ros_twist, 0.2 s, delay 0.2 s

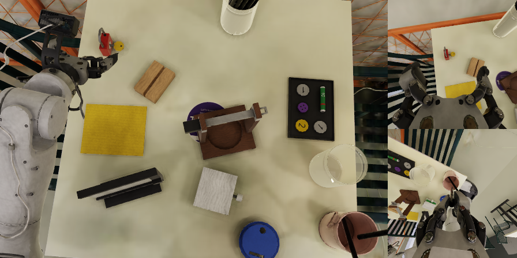R 218 -434 305, -2 -14 -99, -89 -44 8, 9. L 553 244 195, 80 -11 -59, -15 -99 -1, 120. Camera 215 -20 915, 23 2 -97, 7 -100 0

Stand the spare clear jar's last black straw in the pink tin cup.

right_twist: {linear: {x: -0.040, y: -0.018, z: -0.087}, angular: {x: 0.00, y: -0.02, z: 0.00}}
right_gripper: {position: 0.002}
left_twist: {linear: {x: 0.000, y: 0.000, z: 0.000}, angular: {x: 0.00, y: 0.00, z: 0.00}}
left_gripper: {position: 0.120}
